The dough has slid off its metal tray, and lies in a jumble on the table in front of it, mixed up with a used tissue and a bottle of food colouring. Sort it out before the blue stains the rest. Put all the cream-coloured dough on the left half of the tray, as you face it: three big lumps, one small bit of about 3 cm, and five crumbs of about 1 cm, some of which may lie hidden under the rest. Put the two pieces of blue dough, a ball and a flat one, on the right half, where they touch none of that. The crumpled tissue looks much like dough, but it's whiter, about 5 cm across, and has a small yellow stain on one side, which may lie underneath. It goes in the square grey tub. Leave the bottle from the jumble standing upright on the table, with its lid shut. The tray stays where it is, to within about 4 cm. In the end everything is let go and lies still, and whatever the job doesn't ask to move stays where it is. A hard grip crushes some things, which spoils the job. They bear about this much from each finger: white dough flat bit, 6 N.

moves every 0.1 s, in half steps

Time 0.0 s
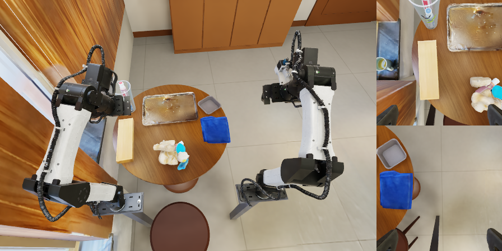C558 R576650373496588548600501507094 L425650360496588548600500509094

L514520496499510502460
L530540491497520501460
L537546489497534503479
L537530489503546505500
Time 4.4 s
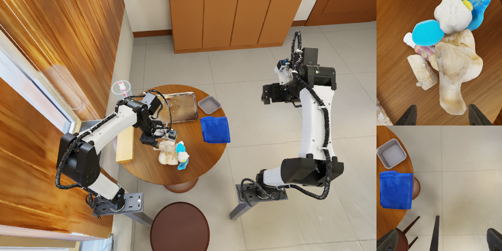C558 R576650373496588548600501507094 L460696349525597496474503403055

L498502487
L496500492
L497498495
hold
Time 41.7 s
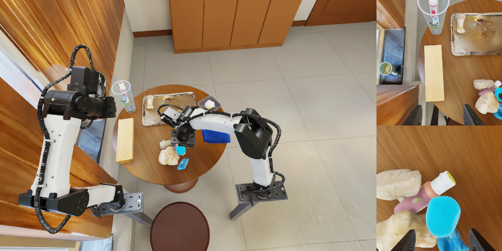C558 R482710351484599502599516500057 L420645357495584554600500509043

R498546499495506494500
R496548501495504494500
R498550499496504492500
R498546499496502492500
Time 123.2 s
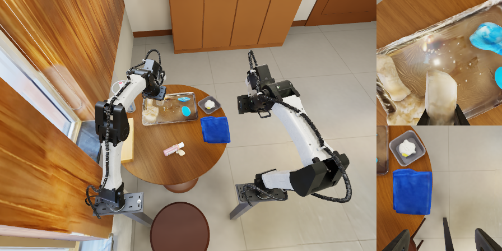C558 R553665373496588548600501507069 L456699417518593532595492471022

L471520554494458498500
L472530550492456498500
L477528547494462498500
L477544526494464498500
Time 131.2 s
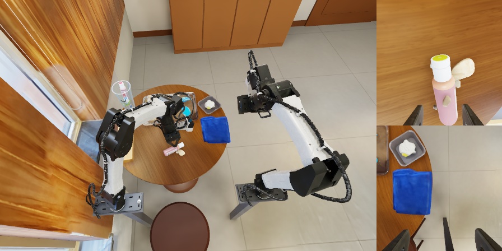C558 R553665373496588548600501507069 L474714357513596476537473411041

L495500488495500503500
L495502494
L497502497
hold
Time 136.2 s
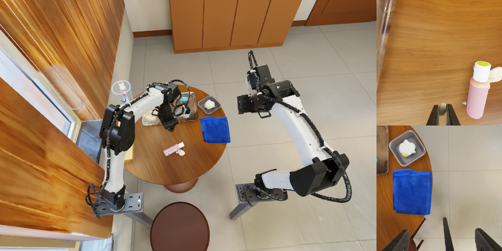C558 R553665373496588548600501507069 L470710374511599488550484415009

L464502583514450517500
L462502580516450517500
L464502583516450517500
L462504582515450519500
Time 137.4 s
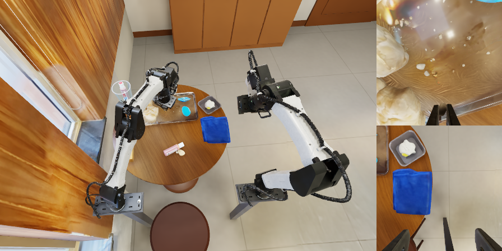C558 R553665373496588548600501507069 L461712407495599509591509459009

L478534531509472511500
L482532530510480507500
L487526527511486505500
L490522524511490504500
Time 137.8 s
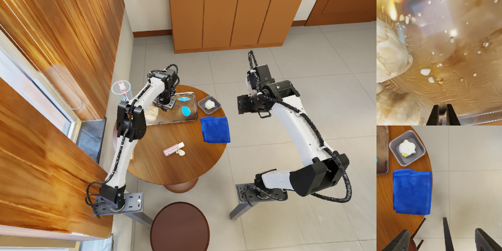C558 R553665373496588548600501507069 L460716408491599509593511465009

L490526520509492505500
L488530517507494504500
L489528515507494504500
L489524513505494504500
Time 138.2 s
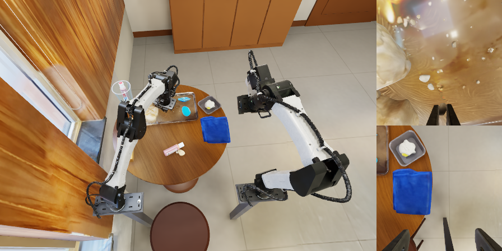C558 R553665373496588548600501507069 L460718408491599509593512466009

L489518513507494504500
L489514515508494502500
L489514513505494504500
L489510513505494504500
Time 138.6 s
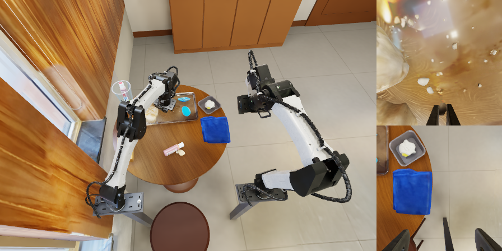C558 R553665373496588548600501507069 L460719409491599510593512467009

L489506515508494502500
L491508514506496502500
L493508510
L494502505
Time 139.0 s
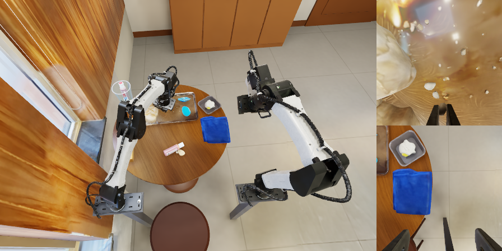C558 R553665373496588548600501507069 L458720410490599512594514469009

hold
hold
L501504496
L501502496
L501502496
L501502496
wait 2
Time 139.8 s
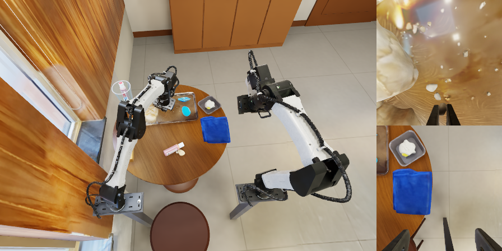C558 R553665373496588548600501507069 L458720411489599512594514469009

L501502498500500500516
L501502498500500500516
L503500499500500500511
L503496503
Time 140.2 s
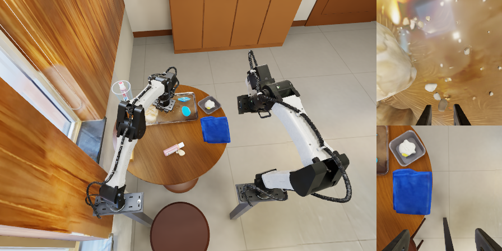C558 R553665373496588548600501507069 L458721410489599511594514469023

L503494503
L503494505
L505472504502502501500
L506450502500506500500
L515426473496518501500
L516416436486532504500
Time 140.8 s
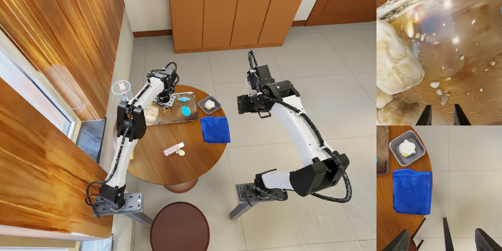C558 R553665373496588548600501507069 L459715412490599514594514468023

L519440399479540506500
L527440387482544503500
L531440386485542500500
L526446431495532494500
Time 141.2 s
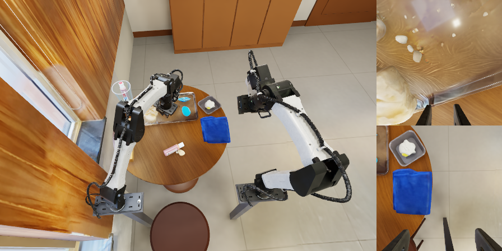C558 R553665373496588548600501507069 L461712396486599504586514451023

L528456437498530493500
L526468431496532492500
L532470411492536491500
L534462437497530489500
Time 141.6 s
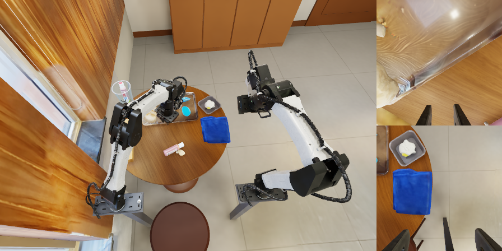C558 R553665373496588548600501507069 L463712384484599500579512440023

L536460438499530489500
L534464433497530489500
L532470411492536491500
L530468432495530490500
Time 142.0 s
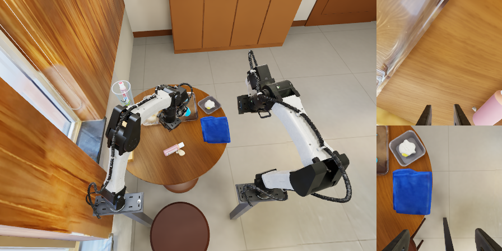C558 R553665373496588548600501507069 L466712374484599498571510430023

L530468432495530490500
L528470429495528490500
L526472418492530491500
L527472427493528489500
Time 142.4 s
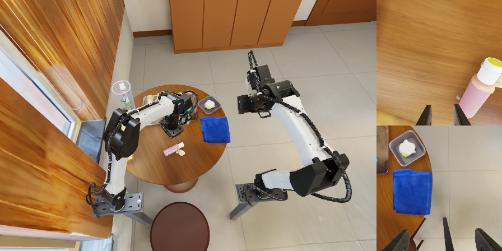C558 R553665373496588548600501507069 L469711364484599496563508422023

L522482442493524489500
L516490457495520490500
L513496460495518490500
L513494464497518491500
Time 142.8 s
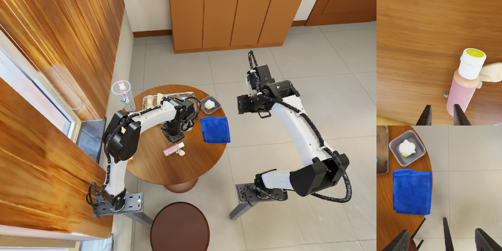C558 R553665373496588548600501507069 L470714358483598494557505418023

L514488469497516489500
L515484473498516487500
L513484473497514489500
L513484473497514489500
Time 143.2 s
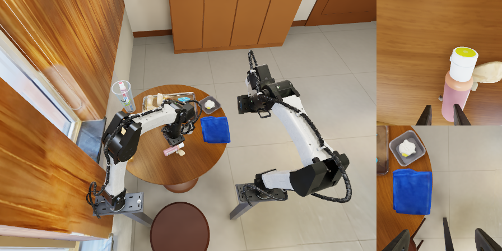C558 R553665373496588548600501507069 L471716356483598494554504416023

L513486471497514489500
L512482474497512489500
L512478481499510489500
L511476485499510491500
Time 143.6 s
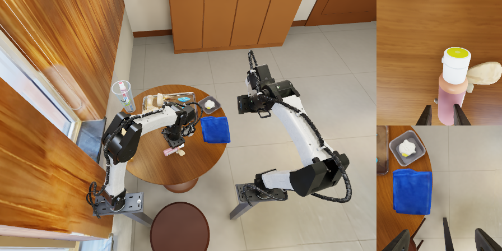C558 R553665373496588548600501507069 L471717355484598494552503415023

L511476485499508491500
L509474484499508491500
L509474484499508491500
L507478485498508493500
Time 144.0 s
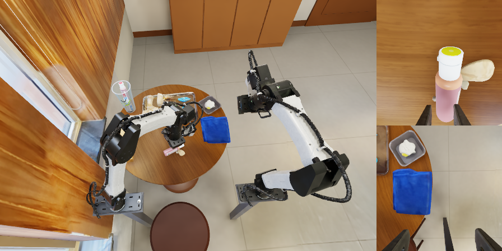C558 R553665373496588548600501507069 L472715354486599495551503414023

L504486489497506495500
L497496491
L494502492
L495502494
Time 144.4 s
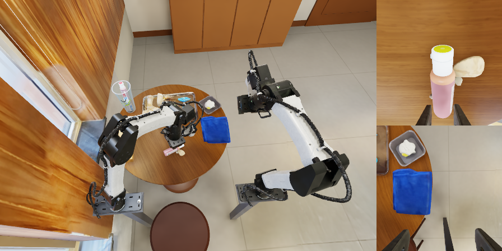C558 R553665373496588548600501507069 L473714353488599494549501413023

L497500497
L496500499
L496500499
hold
hold
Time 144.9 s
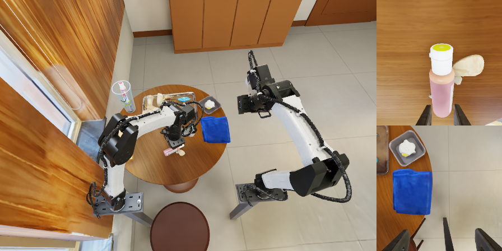C558 R553665373496588548600501507069 L473714353488599494549501413023

hold
hold
L497506501500498500520
L497512501500498500520
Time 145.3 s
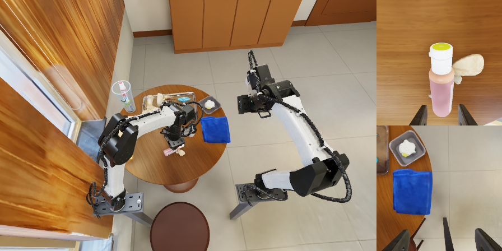C558 R553665373496588548600501507069 L472714352487599494549500413038

L496518499500498500511
L497520501
L502522507
L507522513506498495500
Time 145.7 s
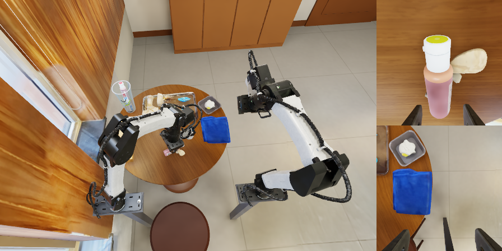C558 R553665373496588548600501507069 L471716351486599492549500413044

L508524513506498495500
L507526513506498495500
L507526513506498495500
L507528513505498497500
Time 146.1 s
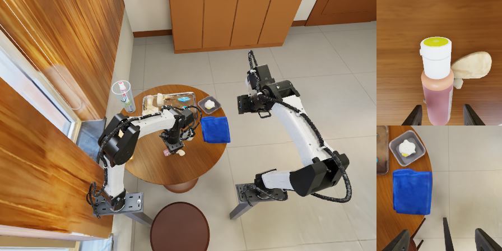C558 R553665373496588548600501507069 L470719350486599492549500413044

L507528513
L506530514
L505528512
L506524514
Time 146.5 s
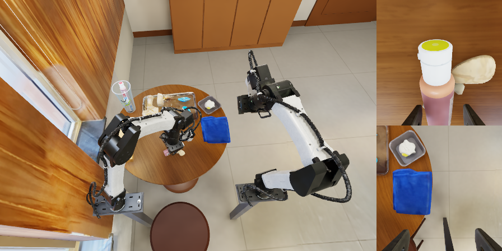C558 R553665373496588548600501507069 L470720350486599492549500413044

L506520514
L507520513
L505518512
L505518512
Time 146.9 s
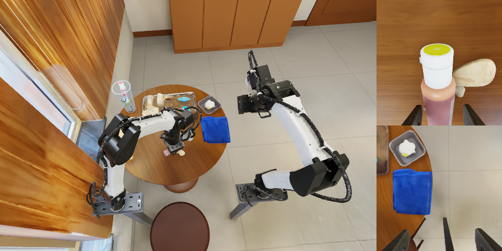C558 R553665373496588548600501507069 L471721351488599494549501413044

L503518509
L501516504
L499512502
L497506501
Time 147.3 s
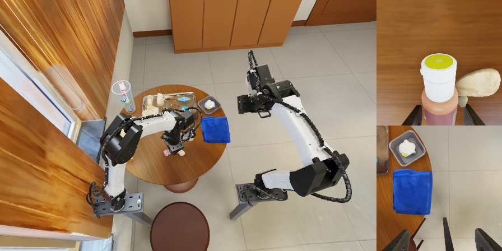C558 R553665373496588548600501507069 L472723352488599494549501413044

hold
hold
hold
L498502499500500500495
L498500499500500500495
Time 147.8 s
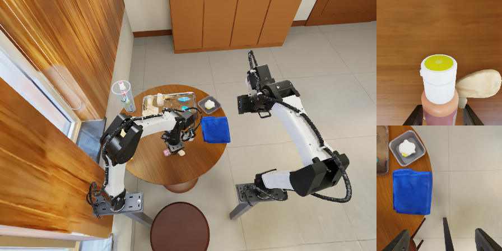C558 R553665373496588548600501507069 L471723352488599494549501413041

L498500499500500500492
L500498500500500500492
L500498500500500500492
L500498500500500500492
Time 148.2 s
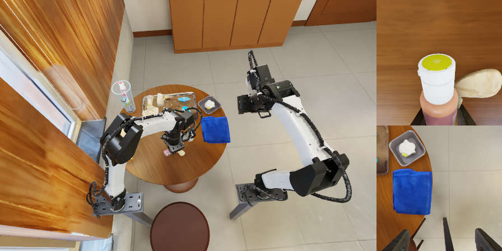C558 R553665373496588548600501507069 L471723351488599493549500413030

L500498500500500500492
L499498502500500500492
L499498502500500500495
L499498502500500500495
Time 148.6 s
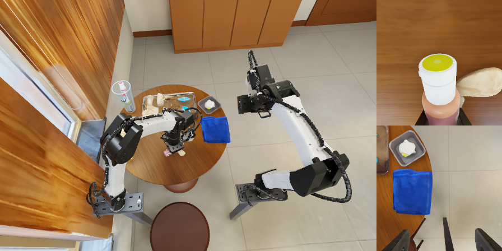C558 R553665373496588548600501507069 L471723352487599494549501413024

L502498501501500498492
L502498501501500498495
L502498501501500498492
L502498501501500498495
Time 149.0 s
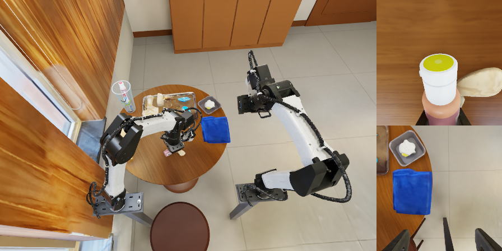C558 R553665373496588548600501507069 L471723352487599494549501413024

L502466501502502492495
L502434501502504486506
L508420500507508471500
L513412500511512459500
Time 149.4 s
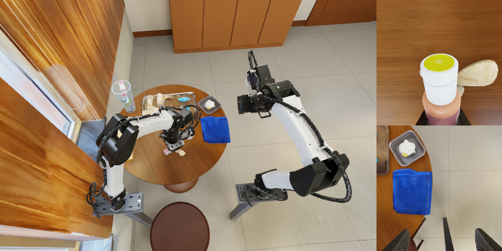C558 R553665373496588548600501507069 L471718352493600496549500413024

L525420493513516452500
L538438491512518447500
L556454495513520445500
L566460498516520442500
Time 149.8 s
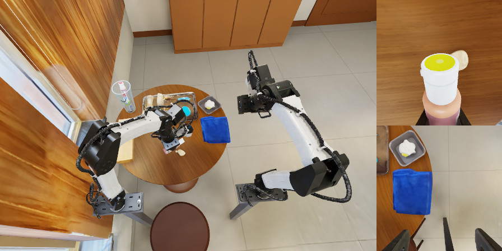C558 R553665373496588548600501507069 L473712350513599499543494410024

L573462500519520439500
L577462503522520438500
L582460507523518434500
L585458510525520432500
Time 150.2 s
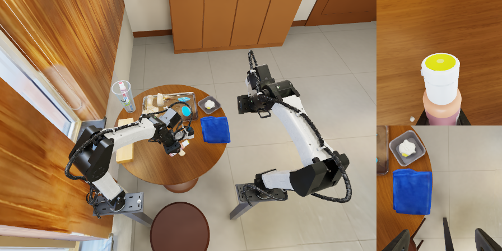C558 R553665373496588548600501507069 L480712347534594502536488408023

L587456510525520432500
L588450513528520431500
L590444514528520429500
L591440512529520427500
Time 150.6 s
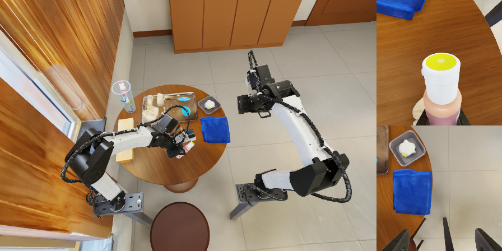C558 R553665373496588548600501507069 L487714346555583504528486405023

L591434510529520427500
L593430510530520425500
L592430508530518425500
L590432507529518427500
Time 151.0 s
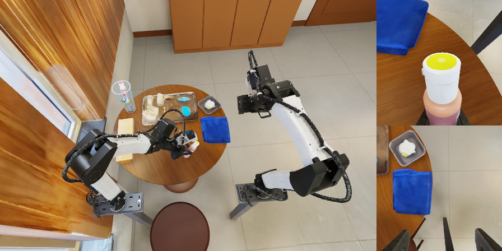C558 R553665373496588548600501507069 L495712346575565507520488403023

L588442500527520429500
L588442494527522429500
L584442493527522429500
L580438492529522427500
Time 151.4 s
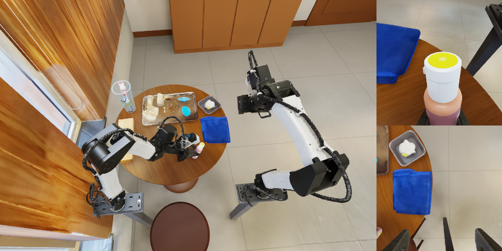C558 R553665373496588548600501507069 L504714346589545506511490401023

L568444492528520431500
L550454488525518439500
L536460484522516448500
L526464483519512460500
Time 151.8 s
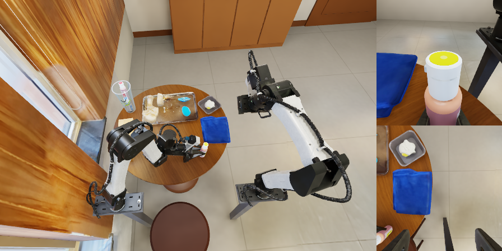C558 R553665373496588548600501507069 L511714347597522504505496400023

L518470483513510473500
L516476484510510480500
L513482485509508486500
L513488485508508488500
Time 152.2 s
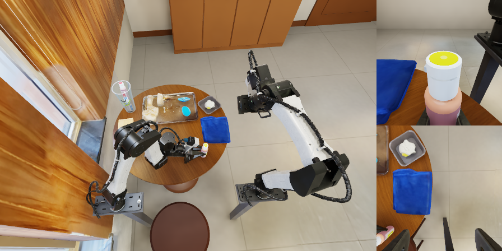C558 R553665373496588548600501507069 L511714346599516504504499400023

L513492485505508489500
L512492487505508491500
L512492487504508493500
L512492487502508494500
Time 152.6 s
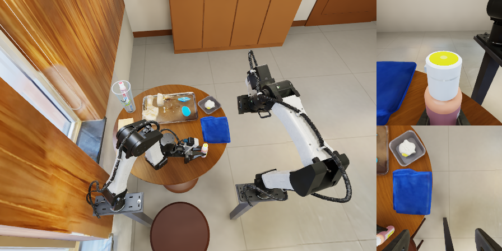C558 R553665373496588548600501507069 L511714346599514503504500400023

L512492487502508494500
L512492487502508494500
L512492487502508494500
L510492488502506494500
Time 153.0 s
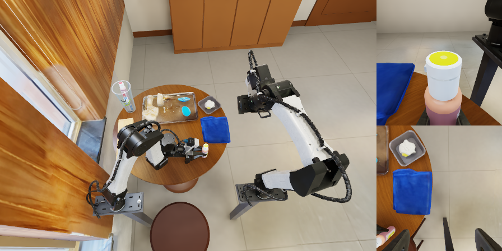C558 R553665373496588548600501507069 L512714345599513502502500400023

L507492492501504496500
L504492495
L503492499
L501492503
